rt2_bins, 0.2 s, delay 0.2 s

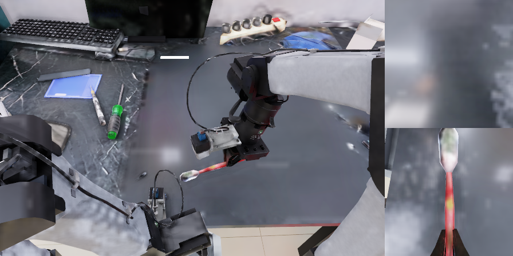R 256 -98 67, -10 26 -96, 95 31 -1, 10. L 115 68 -54, 34 4 -94, 0 -100 -5, 33. Camera -65 0 571, 64 -3 -77, -2 -100 2

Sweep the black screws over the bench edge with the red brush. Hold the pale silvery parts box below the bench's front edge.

0 137 148 128 128 127 144 242 129 131 129 128 128 128 255
